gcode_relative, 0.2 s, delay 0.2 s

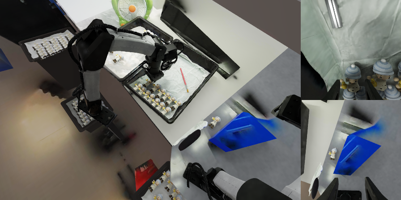R 271 -349 287, 35 2 -94, 1 -100 -2, 42. L 302 155 55, 3 10 -99, -41 -90 -10, 40. Camera -84 -76 715, 37 23 -90, 53 -85 0

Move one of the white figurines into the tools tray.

T1 G91 G1 X-1.5 Y0.3 Z1.3 A0.2 B-0.1 C0.0 S42.1
T2 G91 G1 X0.0 Y0.0 Z0.0 A0.0 B0.0 C0.0 S40.7
